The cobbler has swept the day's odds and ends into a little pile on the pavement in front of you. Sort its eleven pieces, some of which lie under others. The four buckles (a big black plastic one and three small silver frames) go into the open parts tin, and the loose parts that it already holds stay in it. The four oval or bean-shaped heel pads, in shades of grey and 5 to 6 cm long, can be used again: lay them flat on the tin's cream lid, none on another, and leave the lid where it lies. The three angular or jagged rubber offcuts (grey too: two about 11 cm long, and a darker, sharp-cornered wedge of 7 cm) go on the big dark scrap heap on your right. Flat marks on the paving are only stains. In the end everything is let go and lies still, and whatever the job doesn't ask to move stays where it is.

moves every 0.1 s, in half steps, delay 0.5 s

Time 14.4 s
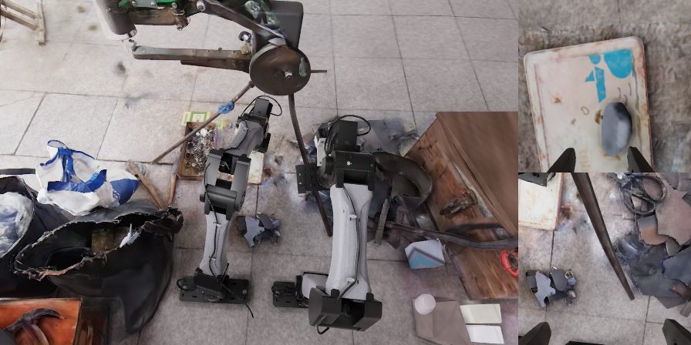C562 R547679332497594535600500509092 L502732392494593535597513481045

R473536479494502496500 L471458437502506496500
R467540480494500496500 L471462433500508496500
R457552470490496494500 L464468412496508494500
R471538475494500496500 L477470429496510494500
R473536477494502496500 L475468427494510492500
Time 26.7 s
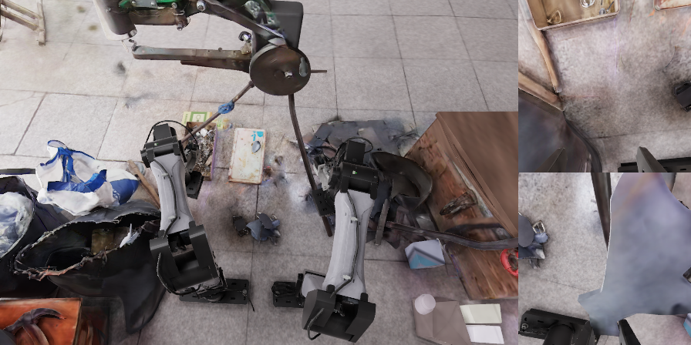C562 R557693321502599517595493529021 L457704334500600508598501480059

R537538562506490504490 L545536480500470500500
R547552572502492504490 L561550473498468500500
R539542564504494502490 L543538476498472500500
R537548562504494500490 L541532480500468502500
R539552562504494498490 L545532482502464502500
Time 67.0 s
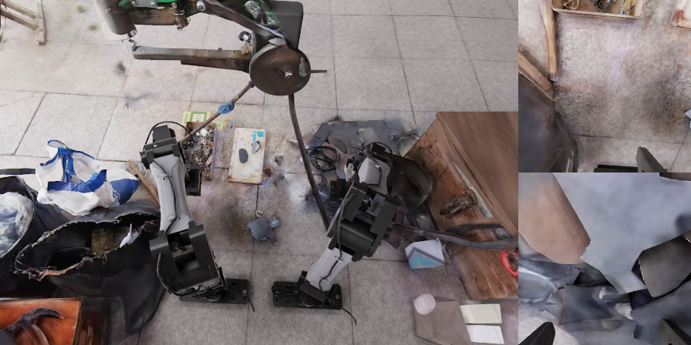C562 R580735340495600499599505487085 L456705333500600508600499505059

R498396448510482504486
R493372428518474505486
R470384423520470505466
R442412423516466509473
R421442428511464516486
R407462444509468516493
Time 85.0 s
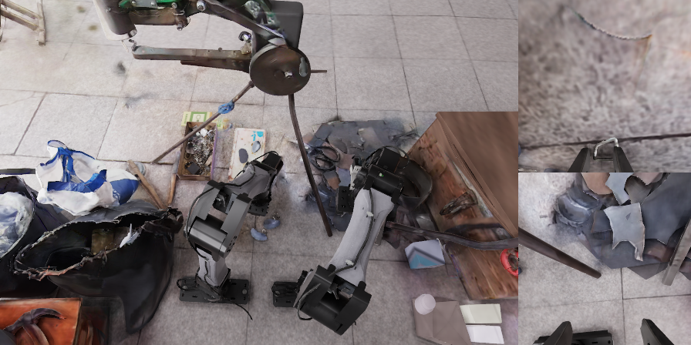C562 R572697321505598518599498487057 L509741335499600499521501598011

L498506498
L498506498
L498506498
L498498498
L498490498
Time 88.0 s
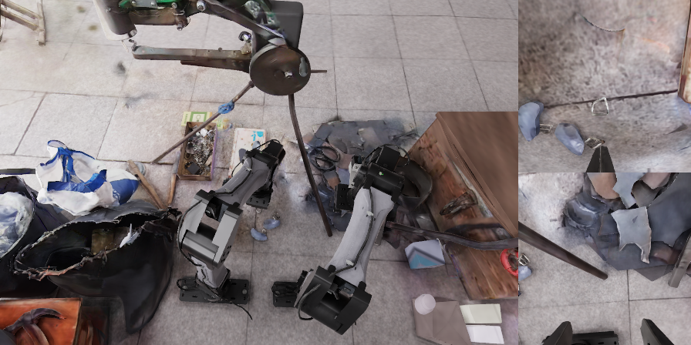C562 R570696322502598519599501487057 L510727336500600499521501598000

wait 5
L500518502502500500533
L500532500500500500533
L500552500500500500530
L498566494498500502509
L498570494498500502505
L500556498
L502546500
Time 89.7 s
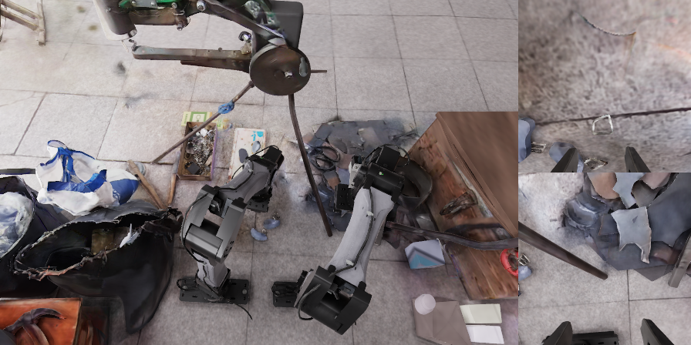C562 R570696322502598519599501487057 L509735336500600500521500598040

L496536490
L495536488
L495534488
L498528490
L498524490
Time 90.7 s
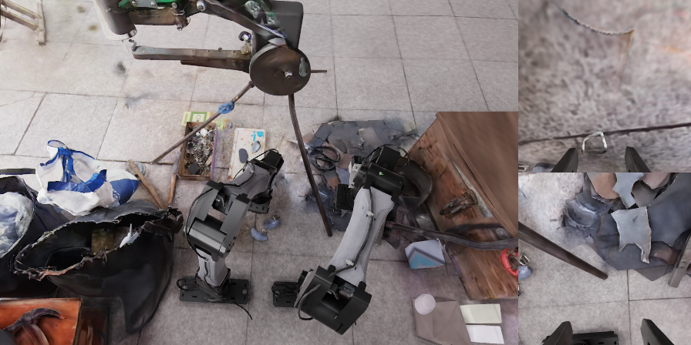C562 R570696322502598519599501487057 L510740337501600501521499598040

L500508498
L500508496
L498508498
L498508498
L498508498
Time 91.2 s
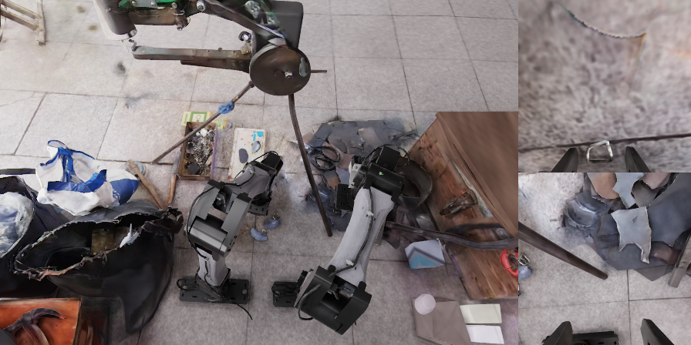C562 R570696322502598519599501487057 L509742336500600500521500598040

L500510496
L500508496
L498508496
L498510498
L498508498500498500460
L500508496500500500460
L498508492496500502481
L498508490496500502480
L496508492496500502480
L496500492
L496492492
L498474490
L498458490
L496434492
L498412498
L500410502
L500418496
L496442490
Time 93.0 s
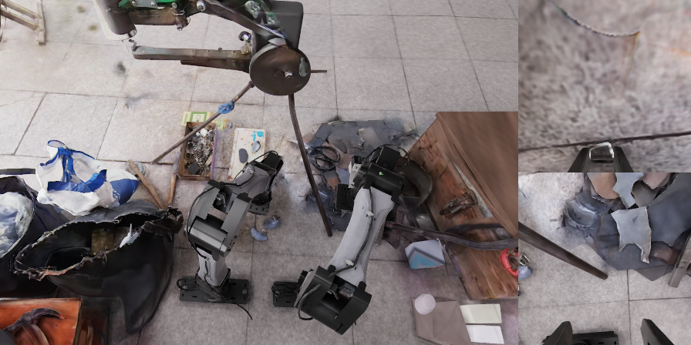C562 R570696322502598519599501487057 L509742336500600500521500598021

L496458490
L498464494
L500464498
L502464502
L502468502
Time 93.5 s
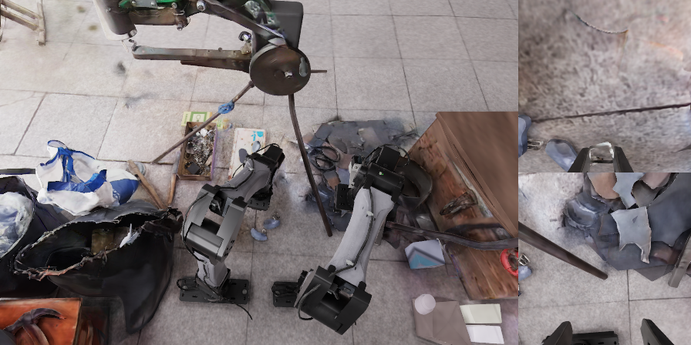C562 R570696322502598519599501487057 L510733336499600499521501598021

L500480502
L498494498
hold
hold
hold
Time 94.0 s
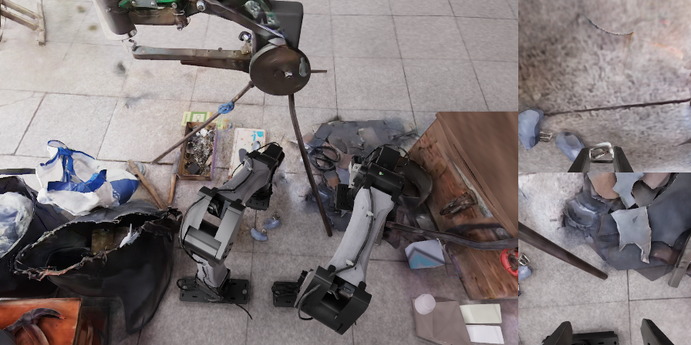C562 R570696322502598519599501487057 L509729336499600498521502598021

hold
R488504499500492500500 L492498510504500500490
R476510499498484498500 L483496517506500502490
R456520496496470496500 L457490530512500503490
R440528493494458494500 L434484543520500505490
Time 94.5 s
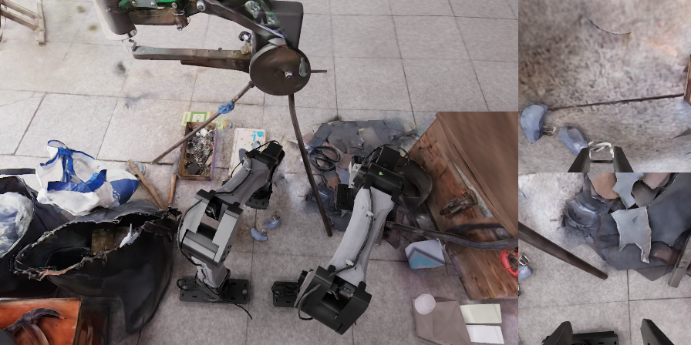C562 R570696322502598519599501487057 L509728335499600499521501598021

R453526488496466494500 L442486539520502503490
R461522490500468492500 L438498535524504505490
R466524492500468492500 L429516529526504509490
R466526494500468492500 L421522528529502511490
R464528498500466492500 L422514550528502509490
R468528500500466492500 L431502571528504507490
R468528498500464492500 L432500583526506505490
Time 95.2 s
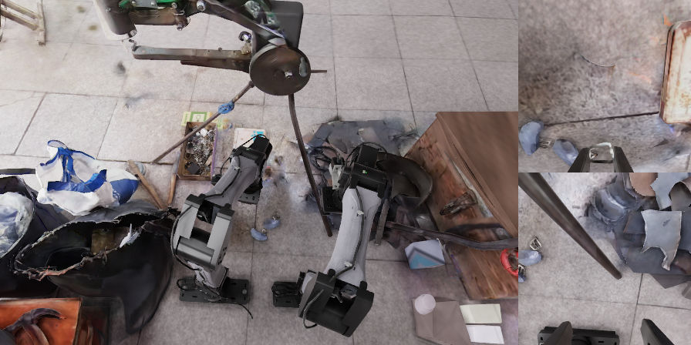C562 R561700322498599516600501505057 L501724340498600505518495598021

R480522499502474494500 L453500568520506505490
R480522499502474494500 L455502574518508505490
R478524499502472494500 L452502584518508503490
R470528497500466492500 L438504595520504503490
R478524497502472494500 L454504578516504501490
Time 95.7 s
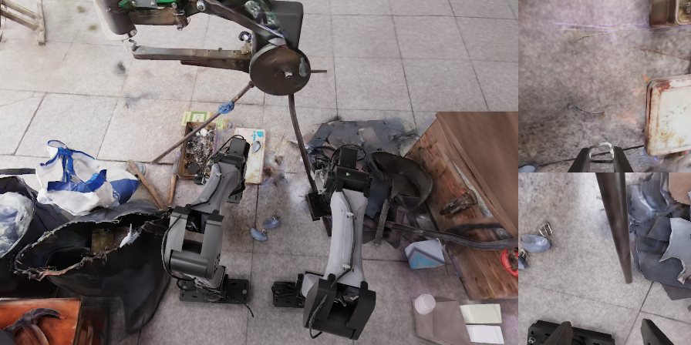C562 R553704321498599513597499526057 L486726344494598517516485597021

R480524499502472494500 L460508578516506501490
R480526499500470494500 L458512584516508501490
R472530499500466494500 L446514595518506499490
R480526499500474496500 L462514578516506499490
R478532499498468494495 L466524576518506499490
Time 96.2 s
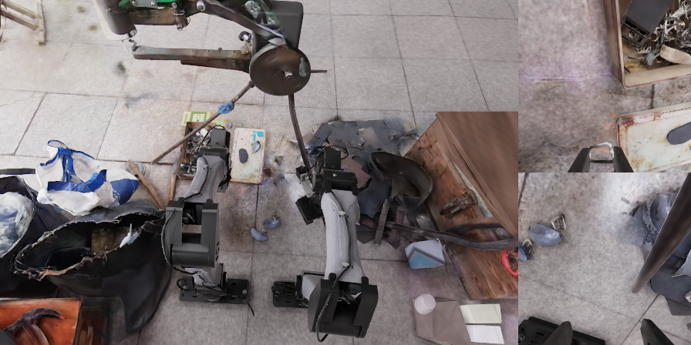C562 R546708321498599511590498544057 L474725355491597524516478596021

R472538499496460494495 L466536580518508497490
R474536497496464494500 L469534572516506497490
R474538497496462494500 L479536559516506497490
R472538499496458494500 L492532548516506497490
R464542500494448494500 L498526542514506497490
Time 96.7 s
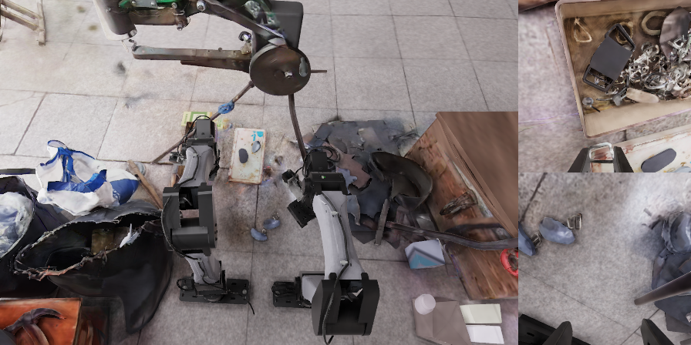C562 R542711321498599511581496558055 L466726365490595528517474595021

R462546500494444494500 L498528532510504498490
R464544500496444494500 L499522524508504498514
R464542500496444494500 L499518522506504498512
R466540502496444494500 L499520520506504496510
R466540502496442494500 L499520520506504496500
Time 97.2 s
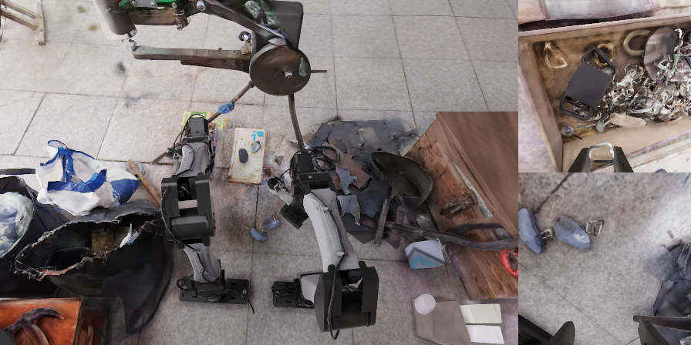C562 R536716322497600507566496575053 L462730371490594532518470594021

R468540500496442494500 L499520520506502496500
R468540500496442494500 L499520520506502498500
R474540497496448494500 L499516518506502498500
R480538497496454496500 L499510514
R484534497498462496500 L498504508
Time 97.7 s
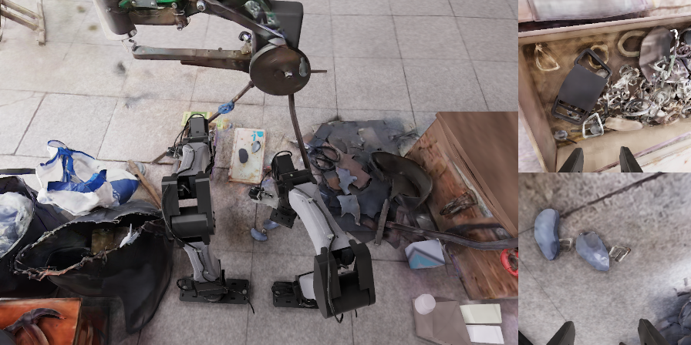C562 R527722323498600504537497593053 L462730372490594533518469593032

R490532494498468496500 L500504502
R494526492496478496500 L502506496
R500526490496484496500 L502508492
R502528490496488496500 L502506492
R502530490496488496500 L502504496
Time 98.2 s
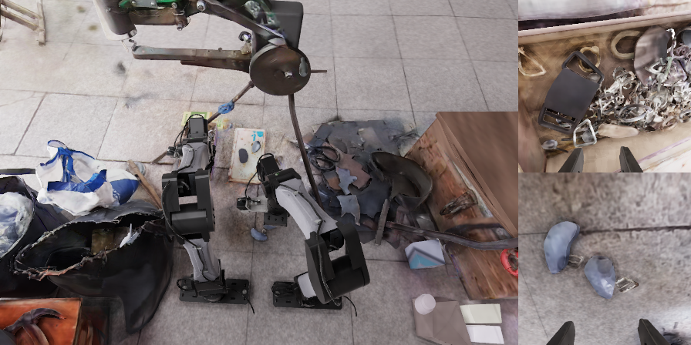C562 R521727324499600501507499600053 L461732375491593535519467592032

R501534488496488496500
R503530488496490496500
R503522486496492496500
R503516488496494498500
R505516486496496496500
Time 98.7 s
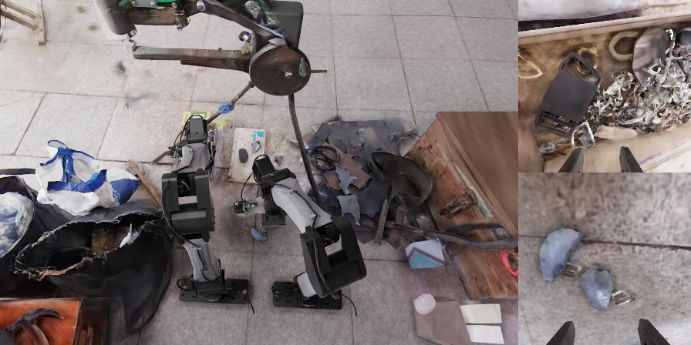C562 R519730325499600502497498600053 L461732375492593536519466592032

R505516486496496496500
R505516486496496496500
R505512486496496498500
R504508492
R502502496
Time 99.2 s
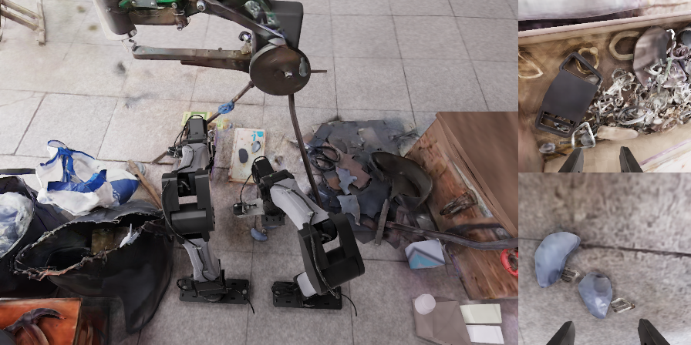C562 R518732325499600502494498600053 L461733375492593536519466592032

hold
hold
hold
R492512494 L500488496
R486522491 L500476492498502500500
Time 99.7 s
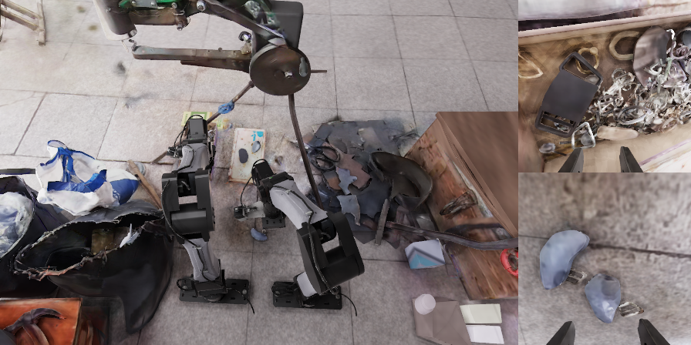C562 R519734324500600500492500600053 L461733375492593536519466592032

R486534491 L499456472498508502500
R490540498 L500432458498516504500
R494532504502508500500 L499418438500526508509
R494522508502508500500 L496418422502532508509
R494514508504508502500 L496438412498532508505
R496510506502506502500 L497456404492538508513
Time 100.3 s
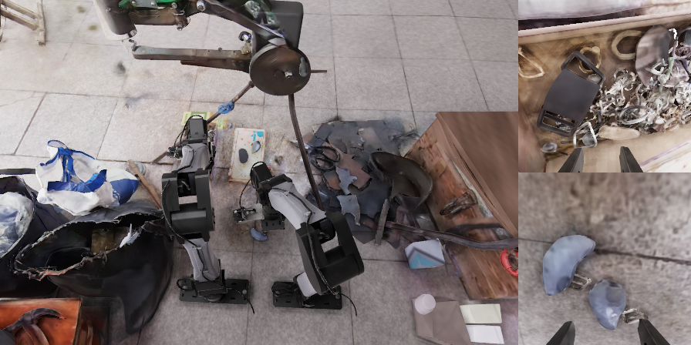C562 R518736322501600499490501599053 L462733374492594534519468593032

R498510502502506500500 L501464404490542508513
R498506502500506500500 L502468422492538506507
R500506502500506500500 L500468424494542508508
R500504500500506500500 L500470422492546508508
R500502500500506500500 L500472418490552508505
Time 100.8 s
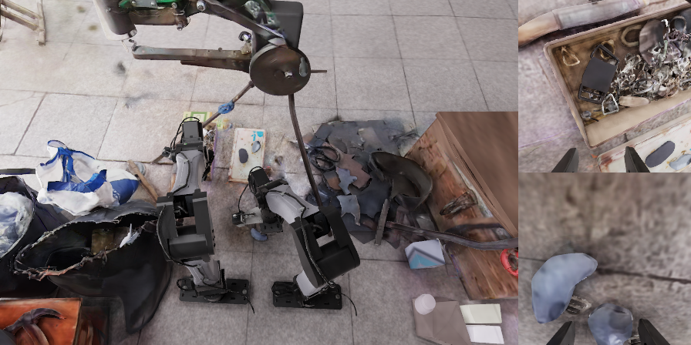C562 R517741322501600499489501599053 L461722363492594534534470589042

R500502500498506500500 L500470422490554508500
R500502500498506500500 L501474434490556508500
R500502500498506500500 L503476444488558509500
L502476458486558507500
L501470472488558507500
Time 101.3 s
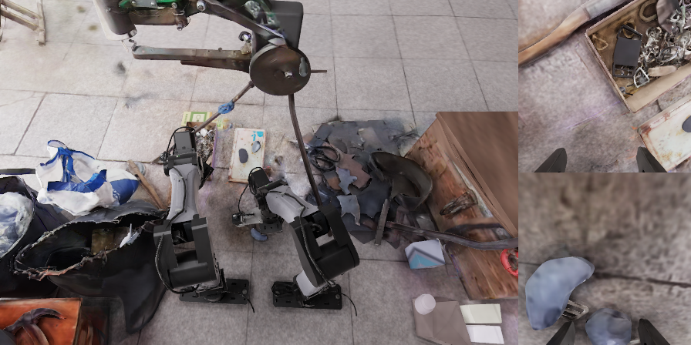C562 R517742322500600500489500599053 L460717348494595530555478580059

R500502500500502498460 L496460494490558506500
R502502500500502498460 L492460510490556506500
R502502496498502498467 L493466512486556505500
R502502494496500498467 L492468506484556505500
R502502494496500498467 L491466484484556505500
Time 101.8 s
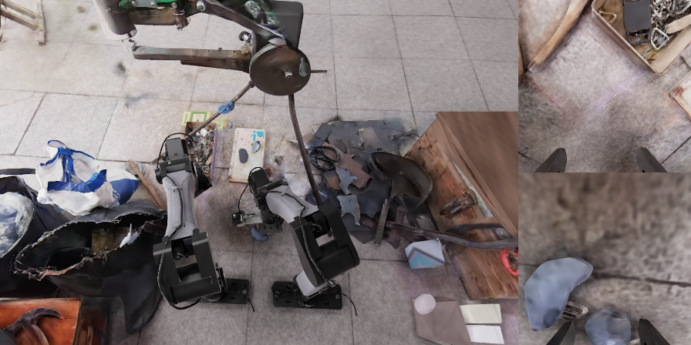C562 R517742322500600500491500600053 L459715338498597522579488560059

R502502494 L490466466484554505500
R502492494 L492470450486546505500
R502484496 L495474446488540505500
R502468494 L498478458494526504500
R502452496 L497478470498516504500
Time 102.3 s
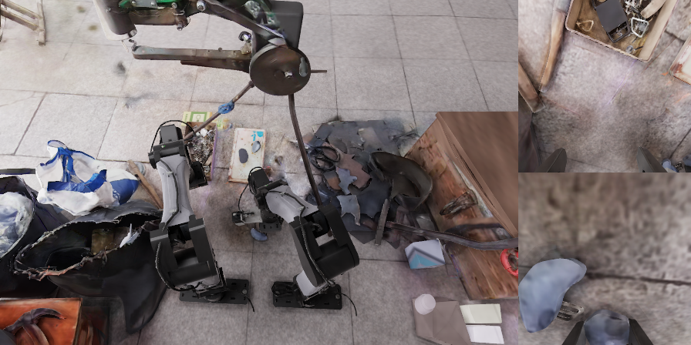C562 R517742323501600501492499600035 L457710342500599515595495531059

R498440502 L497478478502508504500
R498436504 L495480482
R498438502 L497480482
R500444500 L497480484
R500450498 L497484486
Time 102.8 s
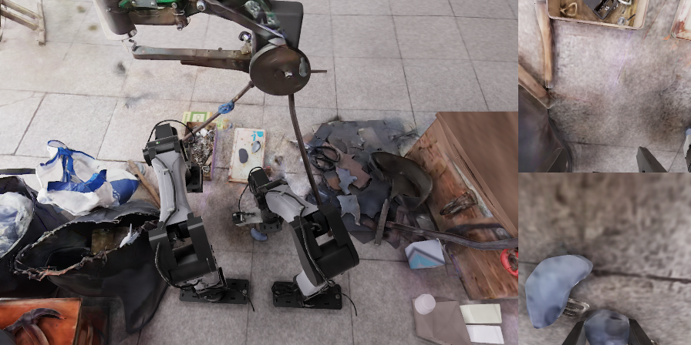C562 R518741322502600499493501600035 L457708336502600507600498507059

R500458500 L498492490
R498458502506500504490 L498498496
R496456504506498504490
R496452506508498504490
R496454506508498504490
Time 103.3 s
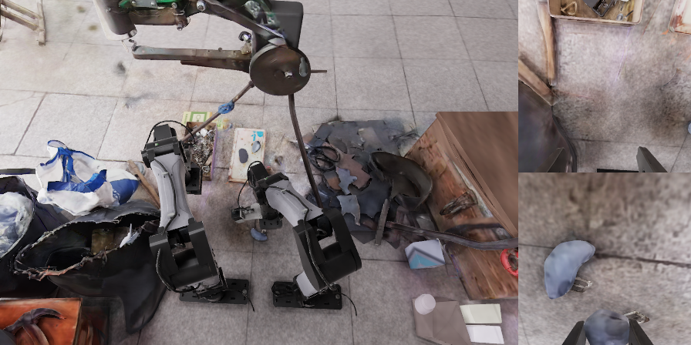C562 R518735322502600497493503600035 L456706335501600509600499505059

R496462504506498504490
R498468502506498504490
R496470504506498504490
R496472504506498504490
R496472506506498504490
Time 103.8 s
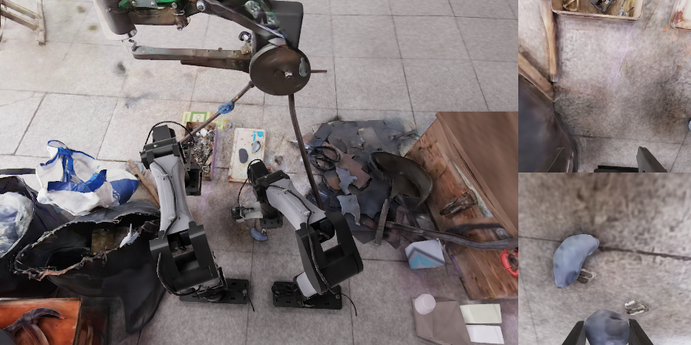C562 R518732322503600497493503600035 L456705334501600508600499505059

R496476506506498504490
R496486502
R498494500
hold
hold
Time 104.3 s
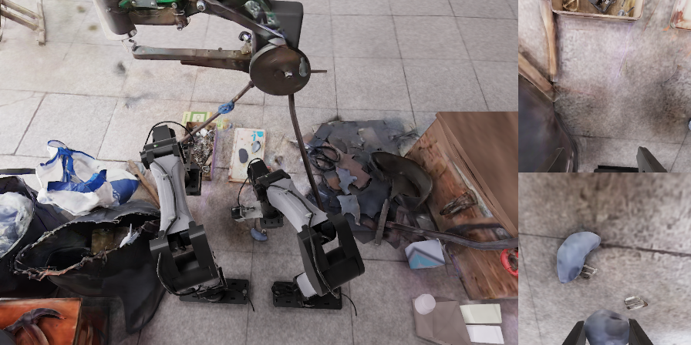C562 R518730322502600498493503600035 L456705334501600508600499505059

hold
hold
hold
R493500512502504500490
R485500523502506500490
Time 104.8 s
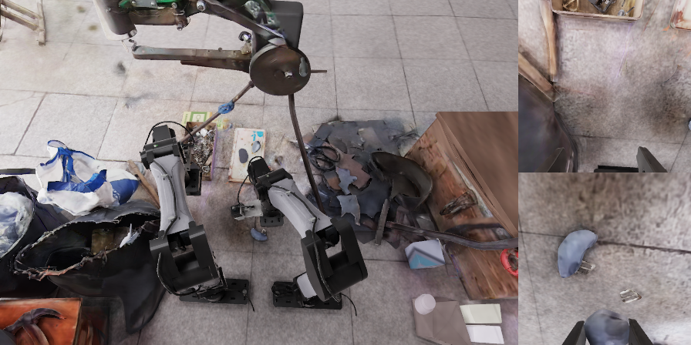C562 R518727322501600500493500600035 L456705334501600508600499505059

R472504547504516502490
R463516564504524502490
R470520553504524500490
R467526562508528504490
R463526572510532504490
R456532590512536505490
R465528574512530505490
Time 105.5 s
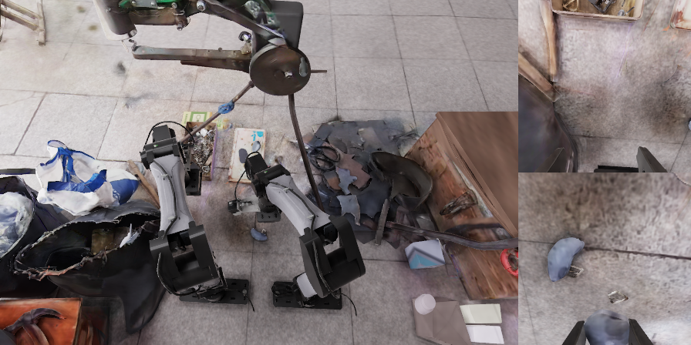C562 R515726327500600502494498600035 L456705334501600508600499505059

R468520576512528505490
R466512580512528503490
R456510596512530503490
R467514574508526504490
R471516571506526502490
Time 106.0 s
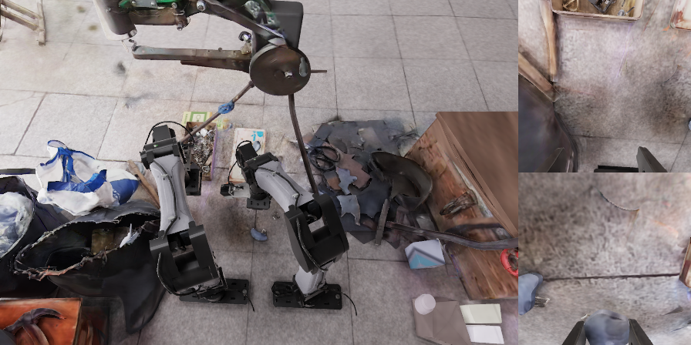C562 R508729338499600504509496600035 L456705334501600508600499505059

R471516573506526500490
R468516584506526500490
R479520561502522498490
R488534543500518496490
R494542532498516496490
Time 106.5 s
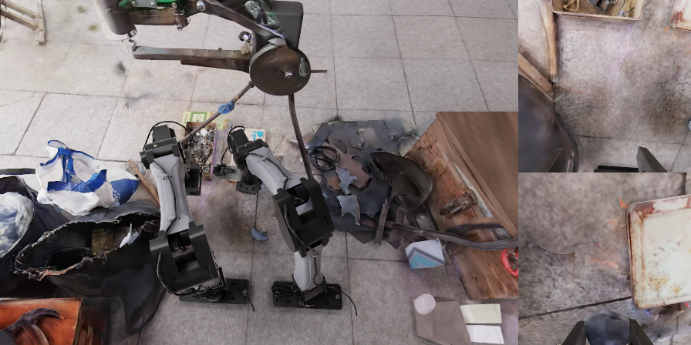C562 R501729352496599510522491597035 L456705334500600508600499505059

R493548530498514496490
R493546528498512496490
R493540528500512496490
R497532522502510496490
R499534516502508496490
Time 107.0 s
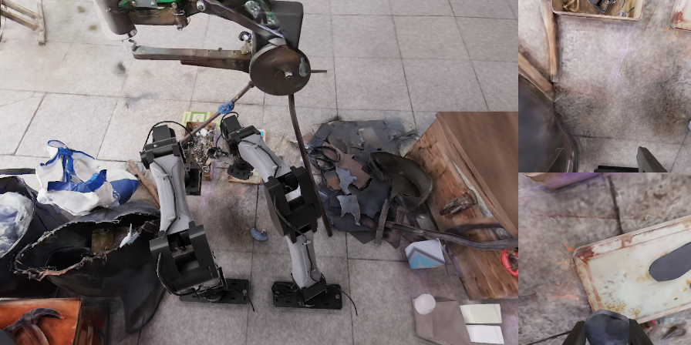C562 R494728365495599515532487594035 L456705334500600508600499505059

R503538512500508496490
R501544512500508496490
R501548514500508496490
R501542514502506498490
R501536514504506498490
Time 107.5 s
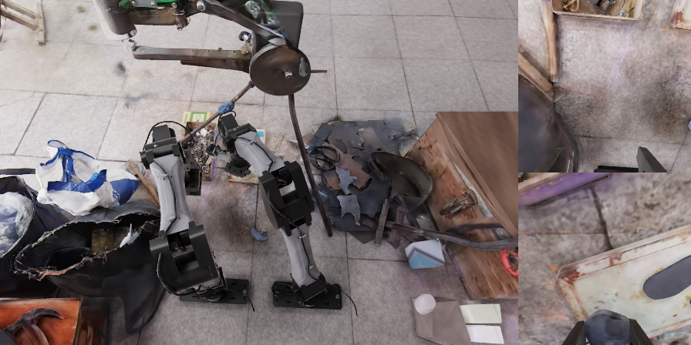C562 R493732368496599515535488593035 L456705334500600508600499505059

R501530514504506498490
R503530512502506498514
R502528510502506498509
R502528510502506498508
R502526508
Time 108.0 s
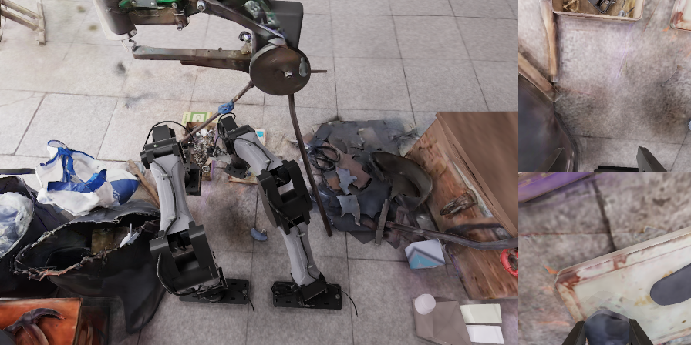C562 R493735368497599513536489593035 L456705334500600508600499505059

R504526506
R504526506
R504522502
R504516500
R504508500
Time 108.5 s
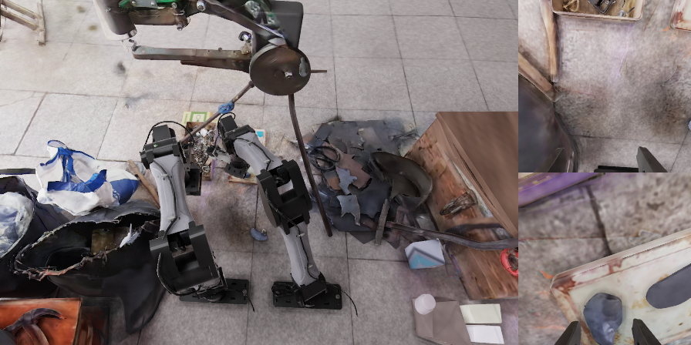C562 R493735369497599514536488592043 L456705334500600508600499505059

hold
R504490500
R504478498
R515456485
R527434475500502500500
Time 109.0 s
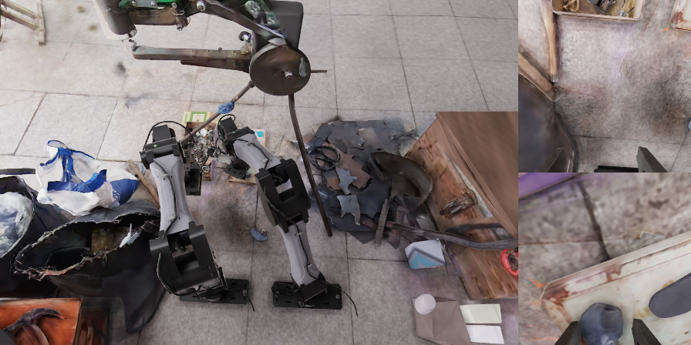C562 R493738370498599514538488592043 L456705334500600508600499505059

R544420460502504500505
R555408445502506500505
R563406443502508502500
R569416443502510502510 L508504500
R571430437502510502510 L514506499498498500500
R571438431500510500505 L522508497
R571438431500510502500 L538514494498492500500
R569436433502512502500 L550522492496490500500
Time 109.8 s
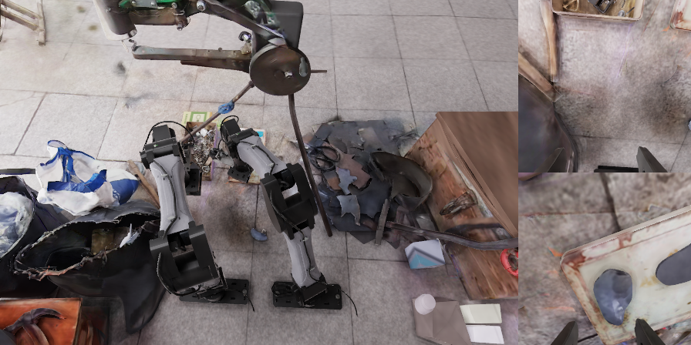C562 R497732364499599514539487591048 L456705334500600508600499505059

R571440431502512502500 L557526487496488500500
R569442429502512502500 L565528485496484500495
R569444429500512502500 L573528485498480502495
R569446427500512500500 L579528484500478502500
R571448427500512500500 L579530484500474502487
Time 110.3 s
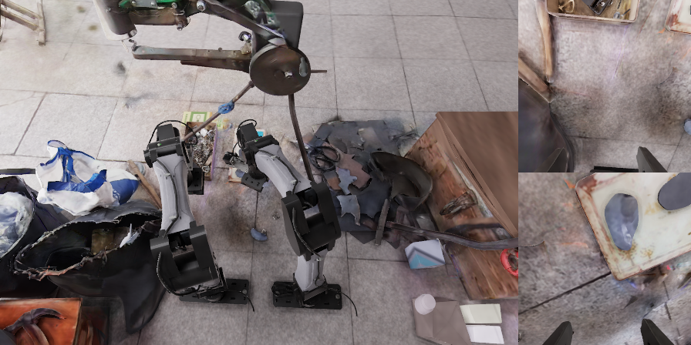C562 R509723353499599516545487589057 L459705334501600508600499506059

R571450425500512502500 L577530484500472502487
R573450427498512502500 L577530484500470502493
R575452430498510502500 L579530486500472502500
R573454433498508502500 L579532486500470502500
R573456431498506502500 L577536486498470502500
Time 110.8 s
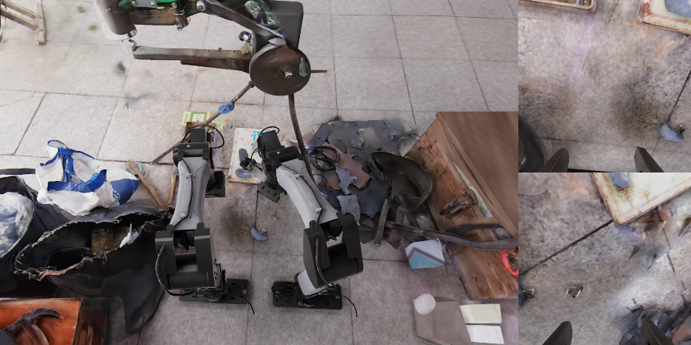C562 R522715342500598518553485584057 L474711334501600504599498511053

R573458437496504502500 L575544484494470502500
R573462440496502504500 L575546484492472502500
R570464447496500506500 L573546485494472502500
R568464457498498508500 L573546485494474504500
R566460465502494508500 L573544487494474502500
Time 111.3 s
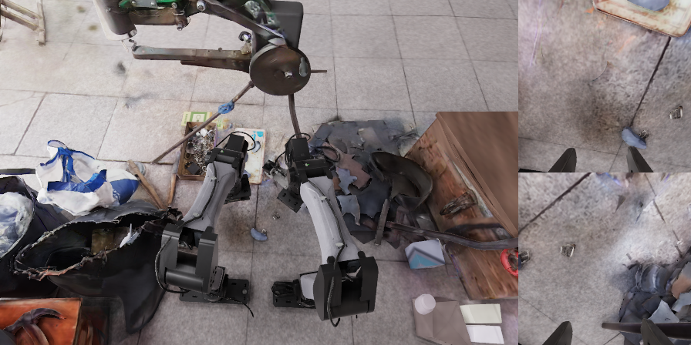C562 R537707333503598521564482575057 L492715333501600505598498522043

R561458475504494510500 L570542489496476502500
R533462482506488508500 L548528496498480502500
R523468487506488510500 L540520500502482500500
R520476491504488510500 L534518500502486500500
R526476493504492510500 L532522497500488500500
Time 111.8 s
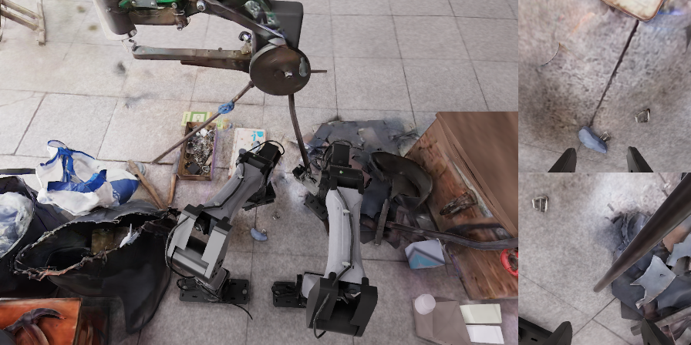C562 R556703325506598517572484567057 L508722331501600502595499533043

R518476495504490508500 L530522497500492502500
R510474496504490508500 L524518497500492502500
R504474496504490508500 L520512497
R502476496506492508500 L514512497
R500478496506492510500 L510514496
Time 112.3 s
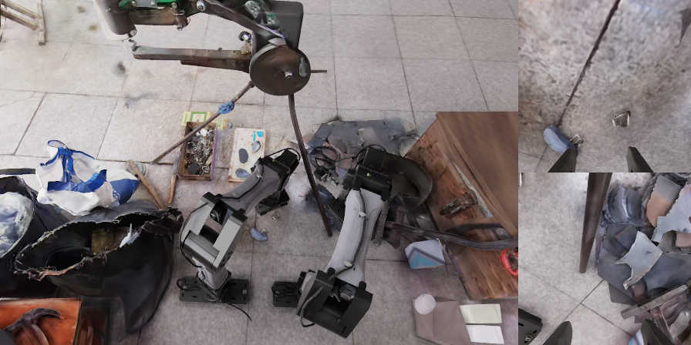C562 R568700323506598518575484565057 L517728331500600500591500541043

R500478496506492510500 L508516496
R502478498506492508500 L508518494
R498478498506492508500 L506518492
R492478498506492508500 L502514490
R488476501506492508500 L499512488
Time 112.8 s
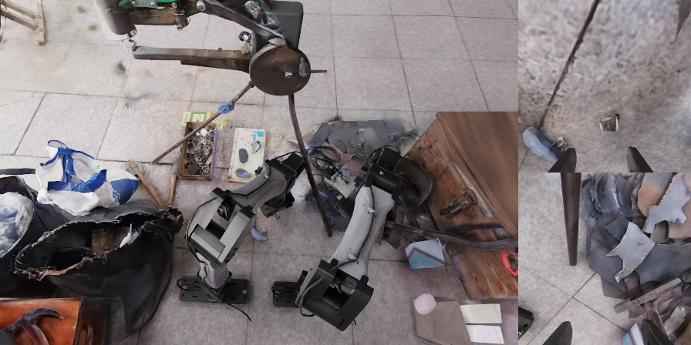C562 R574700322506598517575484565057 L521731331500600500589500545043

R486476501506492508500 L497510486
R484476499506494508500 L497510486
R484478497506494508500 L497510484
R486482497504494506500 L495510486
R488488497504496504500 L491510488
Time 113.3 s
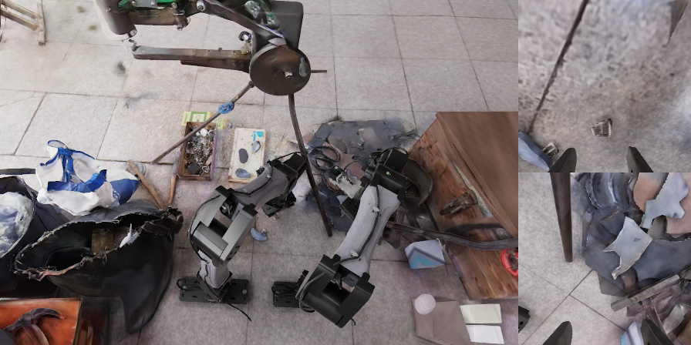C562 R577700322505598517575485565057 L523733332501600501589499545043

R492490496 L492508490
R496492498 L492506494
R500494498 L496502498
L496500498
hold
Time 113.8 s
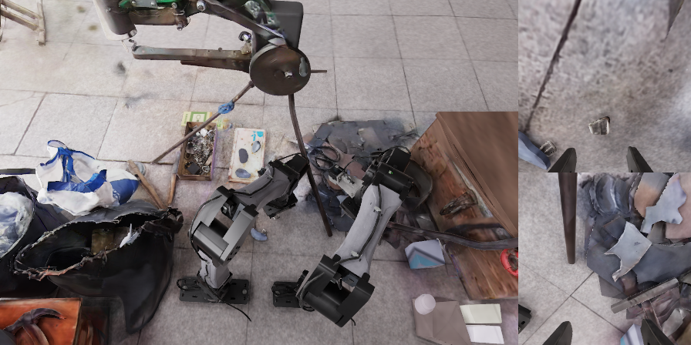C562 R575698322502598518574486566057 L523733331501600501589499545043

hold
hold
hold
L502502498498494500495
L502504498498490500495
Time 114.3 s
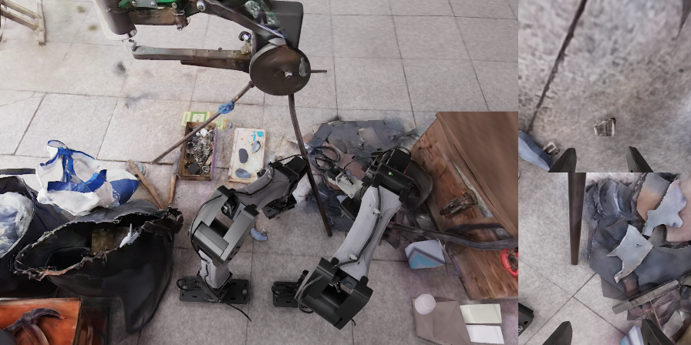C562 R574697322501598520573486567057 L523734330500600500589500545043

L506514496498484500500
L508524496500480498500
L508534498500484498500
L508540502502490498500
L510534508502494496500
L510526510504496496500
L511514512504498496500
